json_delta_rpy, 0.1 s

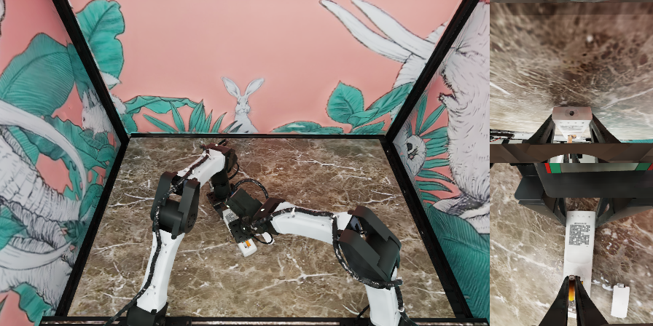R 283 80 48, 26 32 -91, 54 -83 -14, 9. L 364 120 17, -33 -16 -93, 50 -87 -3, 48. Camera -109 61 881, 63 0 -78, 1 -100 0

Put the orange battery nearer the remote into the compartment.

{"right": {"position": {"x": -0.3, "y": -0.2, "z": -1.0}, "grip": 0.03}, "left": {"grip": 0.33}}
